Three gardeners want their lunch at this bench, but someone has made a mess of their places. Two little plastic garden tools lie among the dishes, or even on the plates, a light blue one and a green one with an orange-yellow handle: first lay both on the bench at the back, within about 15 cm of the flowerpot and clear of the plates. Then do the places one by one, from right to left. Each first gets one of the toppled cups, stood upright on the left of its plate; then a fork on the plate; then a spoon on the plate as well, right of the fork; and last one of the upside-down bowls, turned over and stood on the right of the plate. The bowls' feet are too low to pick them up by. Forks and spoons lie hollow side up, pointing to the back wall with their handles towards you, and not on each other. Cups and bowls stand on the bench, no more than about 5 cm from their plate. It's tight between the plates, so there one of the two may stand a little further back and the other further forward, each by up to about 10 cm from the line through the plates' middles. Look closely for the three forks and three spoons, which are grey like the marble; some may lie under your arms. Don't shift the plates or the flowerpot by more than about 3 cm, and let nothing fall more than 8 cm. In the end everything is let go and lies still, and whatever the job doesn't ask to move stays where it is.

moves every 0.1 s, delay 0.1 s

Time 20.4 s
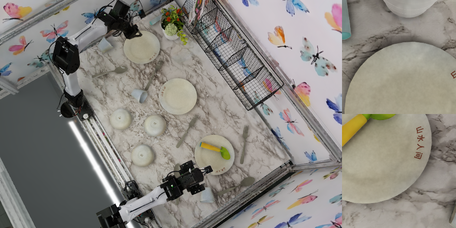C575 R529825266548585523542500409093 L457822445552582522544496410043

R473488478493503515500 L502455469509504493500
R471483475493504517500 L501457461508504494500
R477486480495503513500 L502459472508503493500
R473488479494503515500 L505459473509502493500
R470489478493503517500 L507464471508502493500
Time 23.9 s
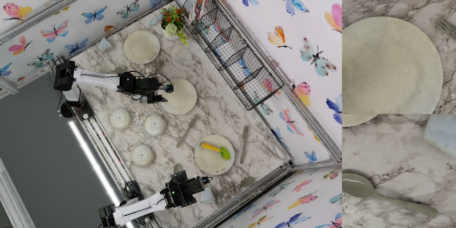C575 R515816253521597509535501406093 L494827355567574501498502400043

L526481474498505484500
L529480472497505483500
L532484465497507483500
L526482472497506485500
L528479472497506485500
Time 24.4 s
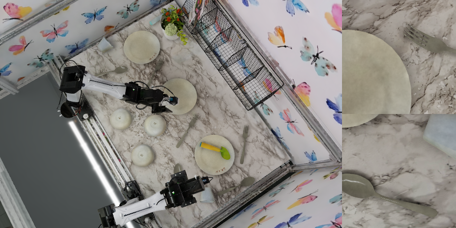C575 R515816253521597509535501406093 L500833345570571495490502400043

L533474472496506483500
L539475465496508482500
L534470469496507483500
L537464468496507482500
L540460467496506482500
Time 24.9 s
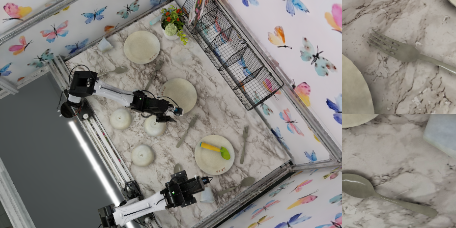C575 R515816253521597509535501406093 L506840336571570488483501401043

L545462462496507482500
L535464469496506484500
L532466468496505485500
L533466467496505485500
L538466462495505485500
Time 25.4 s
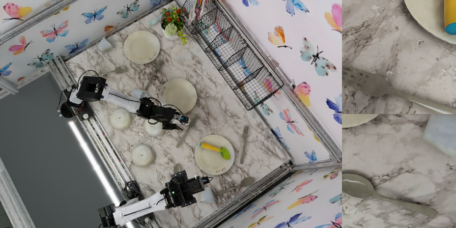C575 R515816253521597509535501406093 L515842325573566483477500403043

L532465467496504486500
L527465471496503487500
L524464476496502487500
L524464478496502487500
L521466479496501488500
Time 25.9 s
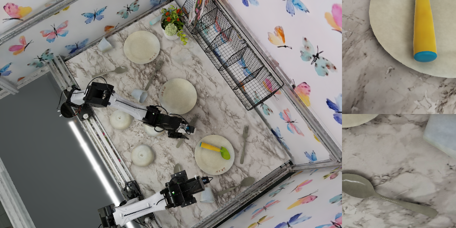C575 R515816253521597509535501406093 L522843315574563478472500404043

L520465482496501488500
L519464484495501489500
L518463486495500489500
L518463487495500489500
L516465486496500489500
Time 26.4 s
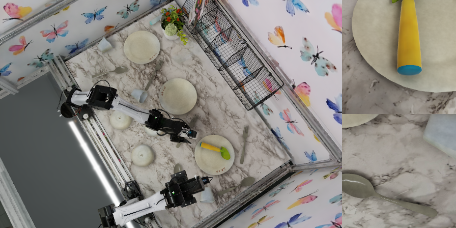C575 R515816253521597509535501406093 L524844310575562476470500405043

L516466485496500490500
L514465488496500490500
L514464492496499490500
L513463495496499490500
L513463496496499490500
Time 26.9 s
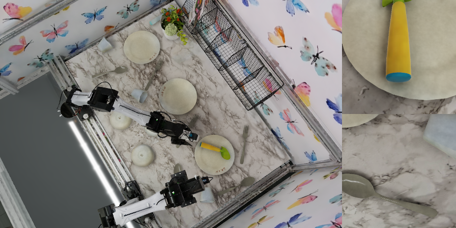C575 R515816253521597509535501406093 L525845308575562475468500405043

L513463495496499490500
L513463496496499490500
L512466496496499491500
L508472497497499492500
L505478498498499494500
L502483499499500496500
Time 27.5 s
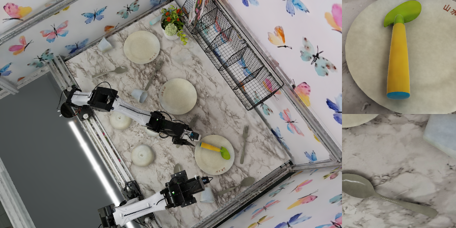C575 R515816253521597509535501406093 L528840307578556474469499405043

L501486499
L500487499
L500488499
L500491499
L500496499
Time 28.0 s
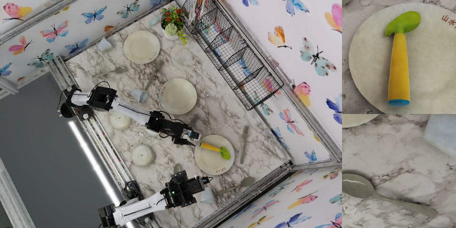C575 R515816253521597509535501406093 L529836307580554474469499405043

L499501500
L499503500
L499503500
L499503500
L499503500
L500503500
L500503500
L500503500
L500503500
L500503501
L500503501
L510513497
L520524495500500500500
L526534493
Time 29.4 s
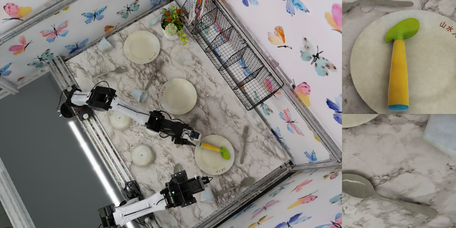C575 R515816253522597509535501406093 L532832306582551473469499405043

L525554494501501503500
L525563495501501504500
L521554497501501503500
L518544497
L516537497
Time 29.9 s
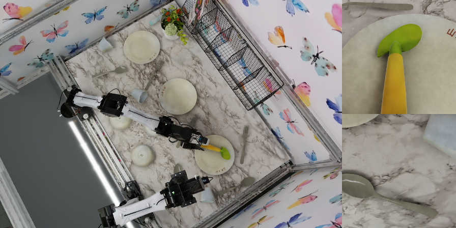C575 R515816253522597509535501406093 L541846302582551472468500405043

L515534498
L510538500501501504500
L503539503502501506500
L500538504502501507500
L498533505501500506494
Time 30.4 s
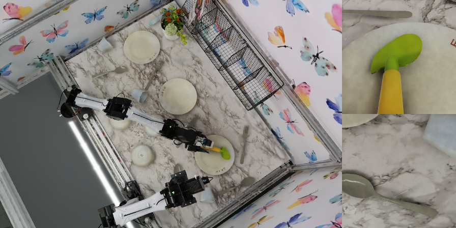C575 R515816253522597509535501406093 L546848299583548471468500405043

L498530505501500505494
L498529505501500505488
L498529506501500505488
L498529506501500505488
L498529506501500505488
